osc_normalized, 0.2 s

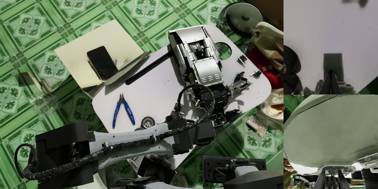R 28 -48 22, 44 -18 -88, 37 93 -1, 22. L 91 -70 25, 1 0 -100, -30 -95 -1, 5. Camera 59 -3 728, 26 4 -97, 4 -100 -2

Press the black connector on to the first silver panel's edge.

[0.000, 0.000, 0.000, 0.000, 0.000, 0.000, 0.53, -0.063, 0.018, 0.001, 0.011, 0.032, -0.003, 1.00]
